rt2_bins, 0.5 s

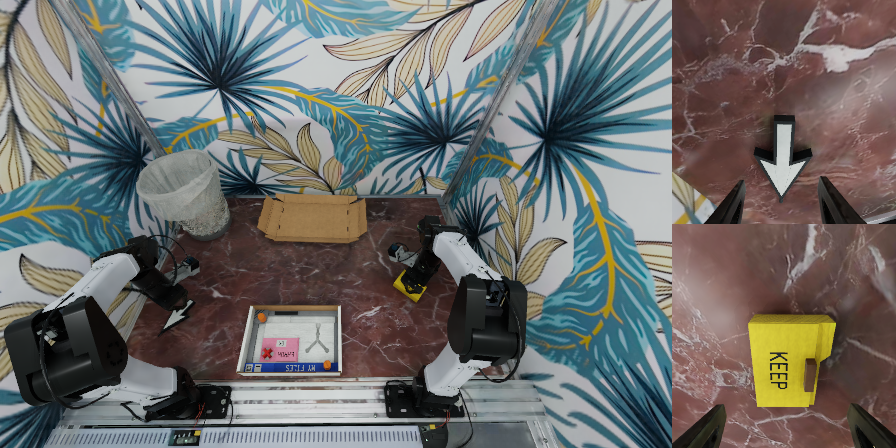R 313 -333 70, 1 0 -100, 75 -66 1, 88. L 246 406 66, -1 0 -100, -49 -87 0, 51. Camera -38 -64 798, 62 -1 -78, -1 -100 1

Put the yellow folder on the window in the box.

0 129 127 101 128 128 128 17 128 128 128 128 128 128 116
